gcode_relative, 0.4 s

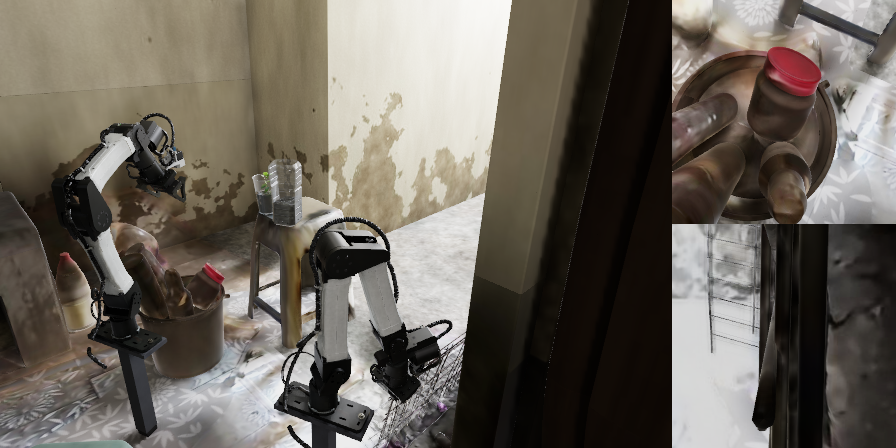R 178 -415 281, 39 6 -92, -37 -90 -22, 16. L 275 350 661, 51 2 -86, 2 -100 -1, 94. Camera -665 -637 1107, 84 39 -39, 42 -91 0

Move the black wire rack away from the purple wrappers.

T1 G91 G1 X-0.4 Y0.8 Z21.9 A0.0 B0.0 C0.0 S0.0
